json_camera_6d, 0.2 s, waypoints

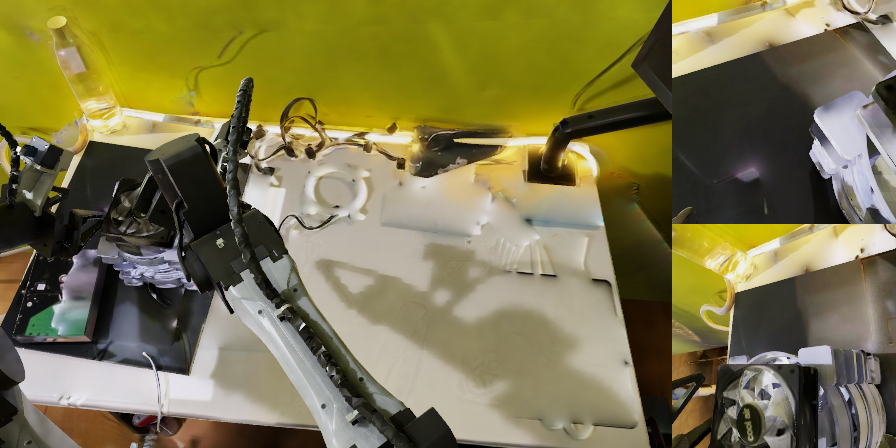R -195 -36 705, -43 -26 86, 78 38 50, 88. L -366 -25 783, 42 -25 87, 85 45 -28, 79. Camera 754, 0 -52 -85
{"right": {"position": [-0.195, -0.036, 0.705], "rotation": [0.458, -0.888, -0.038, 0.776, 0.379, 0.504], "gripper": 0.088}, "left": {"position": [-0.366, -0.025, 0.783], "rotation": [0.326, -0.857, -0.399, 0.848, 0.451, -0.277], "gripper": 0.079}}

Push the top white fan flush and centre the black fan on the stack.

{"right": {"position": [-0.196, -0.036, 0.705], "rotation": [0.457, -0.888, -0.036, 0.774, 0.378, 0.508], "gripper": 0.088}, "left": {"position": [-0.361, -0.027, 0.784], "rotation": [0.326, -0.859, -0.396, 0.849, 0.450, -0.278], "gripper": 0.080}}
